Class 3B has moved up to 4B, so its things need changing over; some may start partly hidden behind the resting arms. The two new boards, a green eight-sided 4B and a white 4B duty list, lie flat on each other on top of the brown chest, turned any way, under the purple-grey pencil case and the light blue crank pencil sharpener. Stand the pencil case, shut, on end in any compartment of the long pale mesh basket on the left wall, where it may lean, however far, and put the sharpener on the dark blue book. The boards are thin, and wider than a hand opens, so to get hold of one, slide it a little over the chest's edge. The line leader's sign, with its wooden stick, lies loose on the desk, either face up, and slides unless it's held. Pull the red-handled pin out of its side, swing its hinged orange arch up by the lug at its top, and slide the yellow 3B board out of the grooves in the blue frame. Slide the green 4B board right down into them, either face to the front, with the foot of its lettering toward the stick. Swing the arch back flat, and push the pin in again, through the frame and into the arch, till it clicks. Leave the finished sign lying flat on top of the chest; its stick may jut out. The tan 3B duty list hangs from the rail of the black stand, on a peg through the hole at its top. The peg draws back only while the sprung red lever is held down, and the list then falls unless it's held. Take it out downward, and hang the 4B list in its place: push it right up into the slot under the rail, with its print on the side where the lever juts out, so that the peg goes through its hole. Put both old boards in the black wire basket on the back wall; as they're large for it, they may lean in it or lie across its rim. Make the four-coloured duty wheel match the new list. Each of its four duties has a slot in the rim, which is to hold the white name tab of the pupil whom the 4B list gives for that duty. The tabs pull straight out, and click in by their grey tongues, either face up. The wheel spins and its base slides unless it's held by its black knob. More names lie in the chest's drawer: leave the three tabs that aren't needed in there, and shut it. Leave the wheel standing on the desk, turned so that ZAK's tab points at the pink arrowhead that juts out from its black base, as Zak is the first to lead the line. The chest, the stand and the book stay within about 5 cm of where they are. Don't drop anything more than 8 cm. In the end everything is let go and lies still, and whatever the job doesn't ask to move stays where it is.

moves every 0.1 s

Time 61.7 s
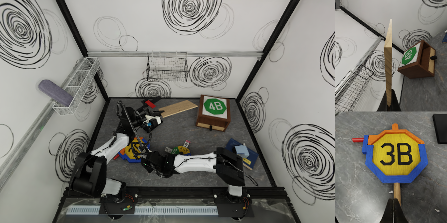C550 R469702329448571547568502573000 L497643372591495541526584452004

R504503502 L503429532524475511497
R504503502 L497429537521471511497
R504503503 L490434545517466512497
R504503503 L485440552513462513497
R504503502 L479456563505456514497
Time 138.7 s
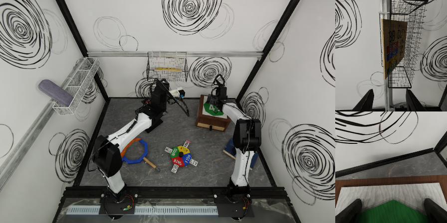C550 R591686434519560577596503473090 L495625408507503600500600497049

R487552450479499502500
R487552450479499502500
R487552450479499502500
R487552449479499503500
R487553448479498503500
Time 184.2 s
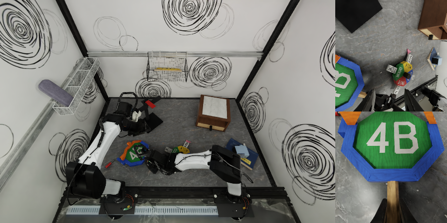C550 R473715329447578534557504582016 L470674358553580527582443508045

R492521518508507504490 L460527484472466518500
R493517515507505504490 L461528484472465519500
R497519512505504503490 L461529485472465519500
R501517510504504501490 L462529483473465519500
R504515509504504500490 L463528482474465519500
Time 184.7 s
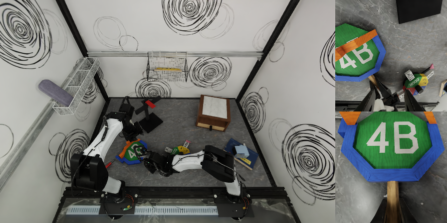C550 R469719331444574538559504581016 L459686355528595514578469554045

R506514508503504499490 L465528481474468520500
R507514507503503498490 L466528480474471520500
R507513507503503498490 L473517483481479516500
R507513507503503498490 L480506486488487511500
R507513507503503498490 L486496489494493508500
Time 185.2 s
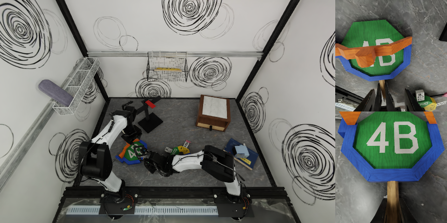C550 R469719331444573538559504581016 L453695352512599498564494576045

R507513507503503498490 L489494490496496506500
R507513507503503498490 L490495490496497505500
R507513507503503498490 L490495490496498505500
R507512507503503497490 L490496490496498505500
R507510505502503497490 L491495490496499505500
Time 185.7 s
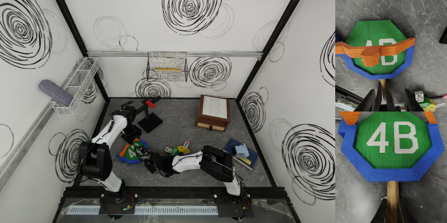C550 R469720332443572540560502580016 L452695352511599498563494578045

R507509503500502497490 L491495489496498504500
R507508502500502497490 L491495490496499504500
R507508502499501497490 L491496490496498504500
R506507501499501497490 L491495489496499504500
R506507501499501497490 L491495489496499504500
R506508500499501497490 L491496489496499504500
R506507500499501497490 L491496489496499504500
R506507500499501497490 L491495489496499504500
R506507501499501497490 L491495489496499504500
R506507501499501497490 L491496489496499504500
R506507501499501497490 L491495489496499504500
R506507500499501497490 L491495489496499504500
R506508500499501497490 L491495489496499504500
R506507500499501497490 L491496489496499504500
R506507500499501497490 L491496489496499504500
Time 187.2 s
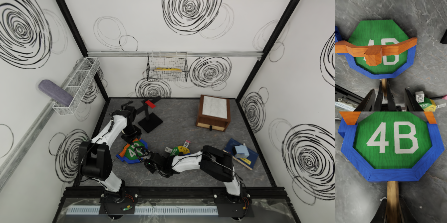C550 R469720333443572541560502580016 L452695352510599497563495578045

R506507500499501497490 L492496491496499504500
R506507500499501497490 L493495492497499504500
R506507500499501497490 L493495492497499503500
R506507500499501497490 L493496493497499503500
R505507499499501497490 L494496493497499503500
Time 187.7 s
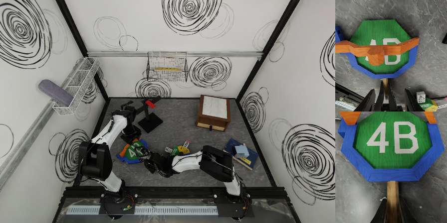C550 R469720333444572541560502580016 L451695351510599497563496578045

R505505499499501497490 L492504494498498503464
R505504499 L490512495498498503464
R505502499 L488520495498498503481
R505500499 L486525494498497503500
R505500499 L486526494498498503500
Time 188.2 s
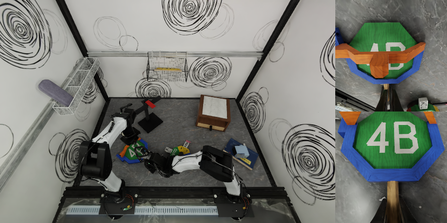C550 R469720333444572542561501580016 L450701351510599497561497579008

R505500498 L486526495498498503500
R505501498 L489518496498499503500
R505500499 L491511496498500503500
R505500499 L486501501498501503500
R505500498 L479496504497501503500
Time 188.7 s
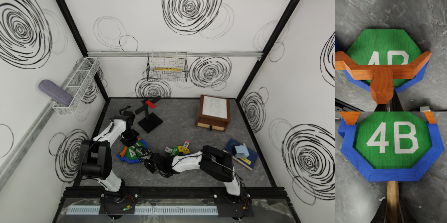C550 R469720333444572542561501579016 L447705352510600498559496580008

R504500498 L473494508496501503500
R504500498 L471493510497501503500
R505500499 L471497509496502503500
R505500499 L471501507496503503500
R505500499 L472506507495503503500
